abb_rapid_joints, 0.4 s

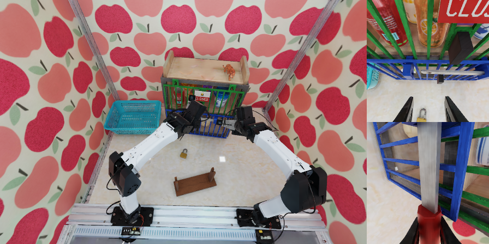R joints 20 89 76 -32 15 -72, 429 -222 206, 71 -6 -70, 69 -11 72, 26. L joints -44 104 106 -48 -27 -26, 403 29 278, 76 -10 -64, -13 -99 0, 40. Camera -94 55 867, 62 1 -78, 2 -100 0
T_ROB_R: MoveAbsJ [19.7,89.2,75.9,-32.3,14.8,-72.3], vmax, fine, tool0;
T_ROB_R: g_MoveTo 26.5;
T_ROB_L: MoveAbsJ [-43.9,103.5,105.8,-47.9,-27.1,-25.5], vmax, fine, tool0;
T_ROB_L: g_MoveTo 39.7;

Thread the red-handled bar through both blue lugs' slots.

T_ROB_R: MoveAbsJ [21.5,90.3,76.8,-31.7,15.6,-72.2], vmax, fine, tool0;
T_ROB_R: g_MoveTo 0.0;
T_ROB_L: g_MoveTo 39.8;
